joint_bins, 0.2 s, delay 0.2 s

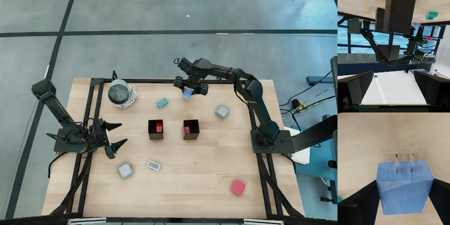R joints -37 133 106 -56 -8 64, 278 -75 45, -3 18 -98, -22 -96 -17, 48. L joints -51 30 0 17 -75 -21, -10 243 181, 40 -92 -6, 91 40 -14, 80. Camera -302 38 1056, 41 -1 -91, 0 -100 1

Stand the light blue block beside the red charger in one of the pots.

135 116 106 156 142 115 11 128 128 128 128 128 128 255
